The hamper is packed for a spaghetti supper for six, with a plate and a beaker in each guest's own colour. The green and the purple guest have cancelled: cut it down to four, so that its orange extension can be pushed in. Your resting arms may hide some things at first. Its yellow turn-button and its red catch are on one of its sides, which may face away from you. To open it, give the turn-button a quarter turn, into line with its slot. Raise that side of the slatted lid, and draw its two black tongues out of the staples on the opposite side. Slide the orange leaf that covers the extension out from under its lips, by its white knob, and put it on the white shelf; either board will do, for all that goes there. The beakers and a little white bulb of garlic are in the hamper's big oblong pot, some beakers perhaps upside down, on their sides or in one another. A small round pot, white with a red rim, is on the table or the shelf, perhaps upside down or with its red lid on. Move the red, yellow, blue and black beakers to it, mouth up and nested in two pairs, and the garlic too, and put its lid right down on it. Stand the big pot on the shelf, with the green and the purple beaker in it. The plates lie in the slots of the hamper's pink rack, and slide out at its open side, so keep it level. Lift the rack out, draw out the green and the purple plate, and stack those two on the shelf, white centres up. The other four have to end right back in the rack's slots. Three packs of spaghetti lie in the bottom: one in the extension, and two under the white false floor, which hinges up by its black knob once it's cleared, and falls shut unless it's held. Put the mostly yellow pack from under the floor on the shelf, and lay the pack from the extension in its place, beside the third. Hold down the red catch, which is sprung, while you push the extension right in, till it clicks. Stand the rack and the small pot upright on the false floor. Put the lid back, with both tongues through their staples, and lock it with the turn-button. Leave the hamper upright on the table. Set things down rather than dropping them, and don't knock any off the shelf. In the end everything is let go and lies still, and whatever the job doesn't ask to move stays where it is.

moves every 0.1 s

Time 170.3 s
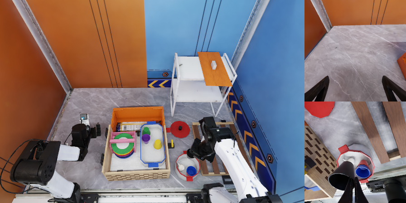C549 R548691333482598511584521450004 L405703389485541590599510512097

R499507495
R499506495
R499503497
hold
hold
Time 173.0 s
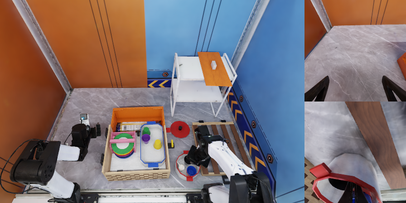C549 R548712333482598505584519449004 L405703389485541590599510512097

R503504496497500497500
R503503497498500497500
R503503497498500497500
R502503497498500497500
R502503497498500498500
R502502498
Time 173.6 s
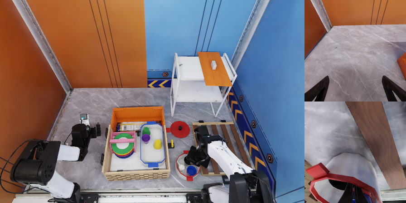C549 R548712333483598504584517449004 L405703389485541590599510512097

R502501498
hold
hold
hold
hold
R500500499499501500514
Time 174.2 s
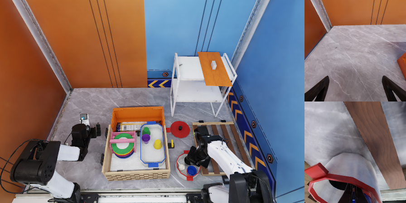C549 R548713333483598504584516449004 L405703389485541590599510512097

R500500500500501500511
R500500500500500500506
hold
hold
hold
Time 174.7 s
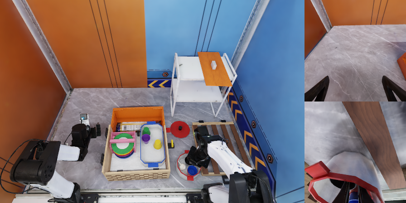C549 R548713333483599504584516448015 L405703389485541590599510512097

R499497500503500500500 L500501489494500500460
R500494500505500501500 L499503478487500501460
R500489501509500501500 L500489472487500501465
R499485503512500502500 L500479471488500501486
R499485503512500502500 L500478473489500501492
